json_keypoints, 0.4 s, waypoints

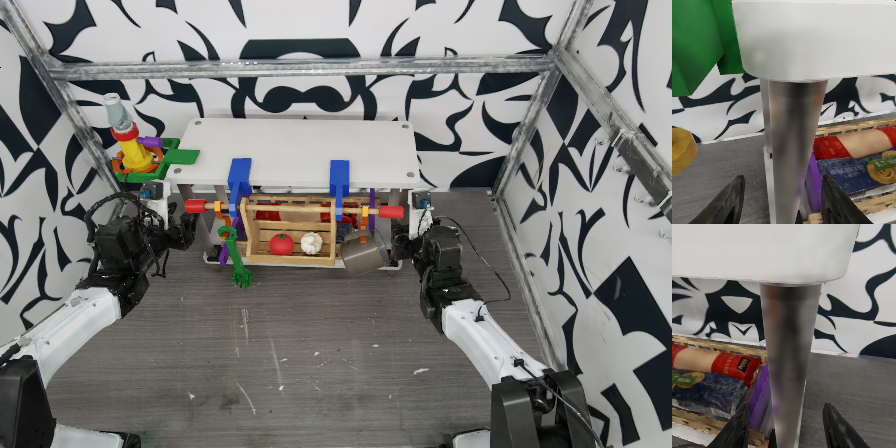R 433 -231 246, 96 16 -22, 17 -99 1, 53. L 457 242 253, 95 -24 -21, -25 -97 1, 55. Camera -110 -83 889, 63 0 -77, -1 -100 -1
{"right": {"points": [317.2, -250.5, 272.2, 426.4, -194.9, 245.4, 438.7, -266.9, 245.9]}, "left": {"points": [343.5, 271.3, 277.9, 448.0, 205.9, 253.6, 466.5, 278.3, 252.9]}}

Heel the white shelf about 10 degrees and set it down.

{"right": {"points": [334.3, -247.1, 281.4, 444.4, -190.8, 259.8, 456.8, -263.2, 259.5]}, "left": {"points": [356.3, 262.4, 278.9, 462.3, 197.8, 259.2, 480.2, 270.2, 259.3]}}
